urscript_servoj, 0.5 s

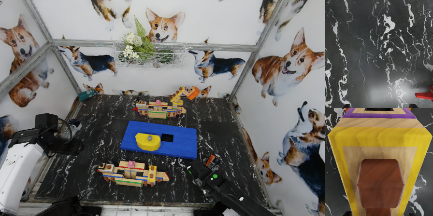R joints 35 53 24 -52 20 68, 150 -273 36, 33 -21 -92, -54 -84 0, 51. L joints 15 67 60 -63 8 22, 249 342 167, 37 -6 -93, -15 -99 0, 53. Camera -49 -51 803, 65 0 -76, 2 -100 2
servoj([0.6088, 0.9266, 0.4243, -0.9142, 0.3570, 1.1820]) # right
rq_move(114) # right
servoj([0.2589, 1.1742, 1.0517, -1.0969, 0.1448, 0.3907]) # left
rq_move(109) # left

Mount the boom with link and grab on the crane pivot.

servoj([0.6025, 0.9471, 0.4106, -0.8758, 0.3567, 1.1762]) # right
rq_move(112) # right
rq_move(107) # left
